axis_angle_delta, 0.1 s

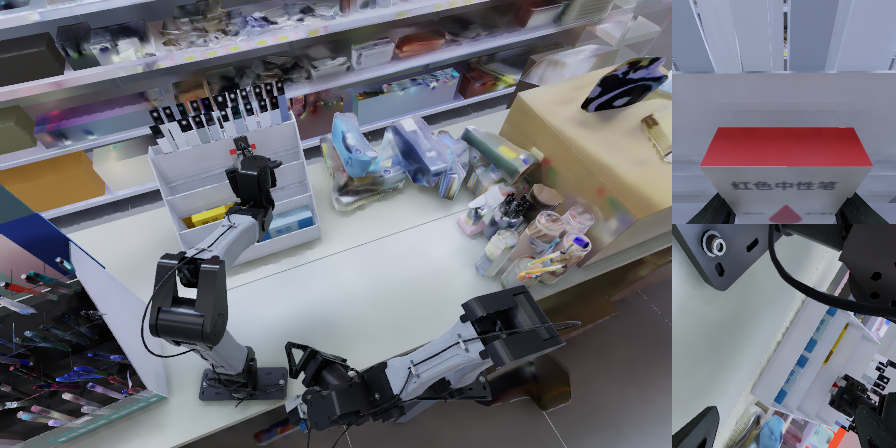R 45 85 105, 65 64 -40, -1 54 84, 92. L 482 233 236, 91 34 -25, 35 -94 0, 64. Camera -154 2 886, 56 1 -83, -1 -100 -2

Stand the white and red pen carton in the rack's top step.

right position: 0.0 0.0 0.0; rotation: 0.29 -0.11 -0.95 0.1
left position: 0.0 0.0 0.0; gripper: 3.0
